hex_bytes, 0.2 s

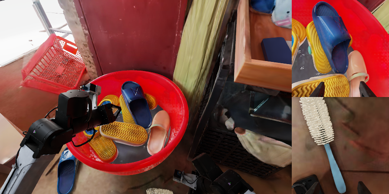R 164 736 159, -32 94 13, 36 -1 93, 53. L -140 447 361, 47 53 71, 84 -50 -18, 50. Camera 874, -3 72 69, 100 3 0

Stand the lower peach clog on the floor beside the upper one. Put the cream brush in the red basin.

7B57B39768888126CF7455E29888CB7CD7276B279E
